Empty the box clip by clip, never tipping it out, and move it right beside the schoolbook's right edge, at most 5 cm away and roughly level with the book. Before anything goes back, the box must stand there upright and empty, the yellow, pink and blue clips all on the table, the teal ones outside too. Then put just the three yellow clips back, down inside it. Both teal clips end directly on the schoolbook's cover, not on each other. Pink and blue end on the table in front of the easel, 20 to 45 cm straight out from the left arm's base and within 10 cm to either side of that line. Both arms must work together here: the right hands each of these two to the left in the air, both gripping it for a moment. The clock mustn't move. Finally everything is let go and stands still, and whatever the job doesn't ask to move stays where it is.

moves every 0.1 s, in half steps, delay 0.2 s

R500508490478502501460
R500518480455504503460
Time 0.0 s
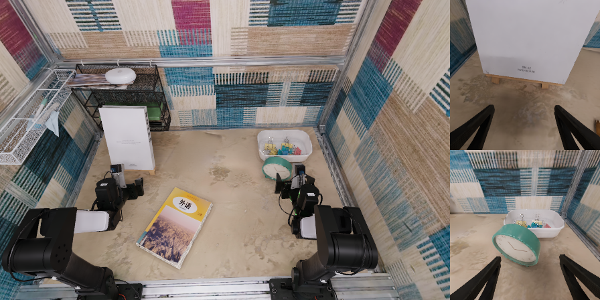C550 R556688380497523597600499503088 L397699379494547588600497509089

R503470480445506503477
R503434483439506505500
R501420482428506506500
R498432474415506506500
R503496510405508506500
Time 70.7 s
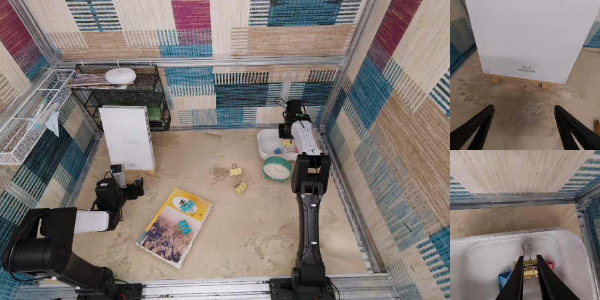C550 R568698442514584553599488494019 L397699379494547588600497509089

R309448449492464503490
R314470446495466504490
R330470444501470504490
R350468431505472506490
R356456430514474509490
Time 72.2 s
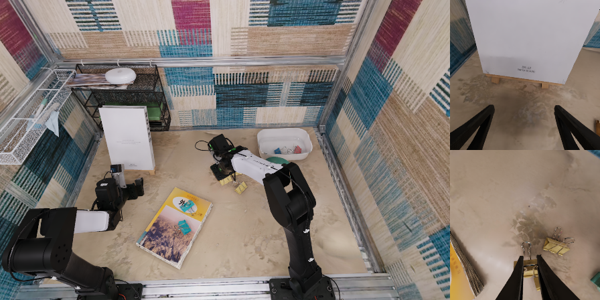C550 R488703389483590541584492553019 L397699379494547588600497509089

R480504490510502510490
R488498497510502507490
R490494497506502505490
R494492495505500504490
R494492492
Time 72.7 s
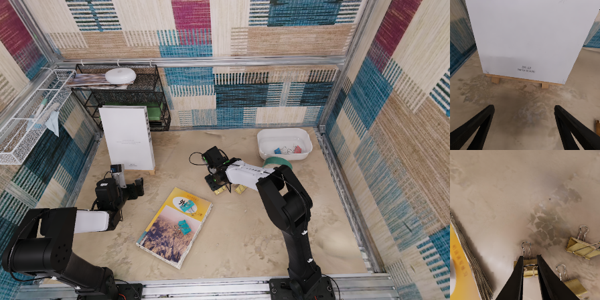C550 R483709384480589542583493555019 L397699379494547588600497509089

R494492492
R494492492
R494492492
R496492491
R497492492
R498492494
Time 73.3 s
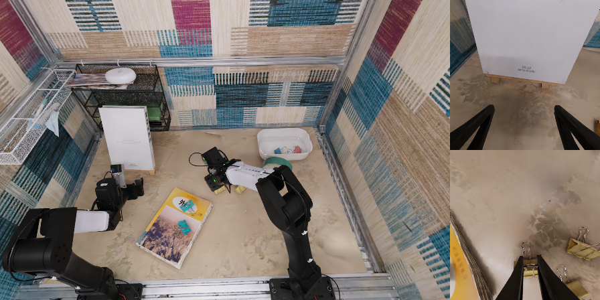C550 R482709384479588543583492555019 L397699379494547588600497509089

R498492497
R499492498
R499492498
R500492500
R500494500
hold
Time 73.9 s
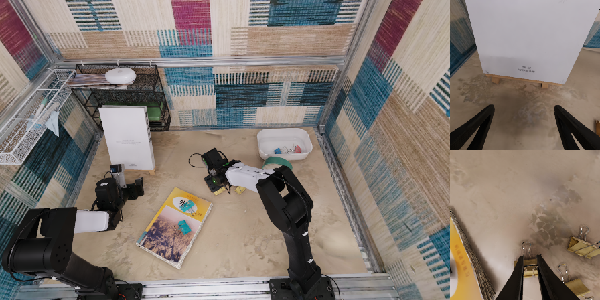C550 R482708383479588543583493555019 L397699379494547588600497509089

hold
hold
hold
R500500500500500500528
R500500500500500500528
R500500500500500500523
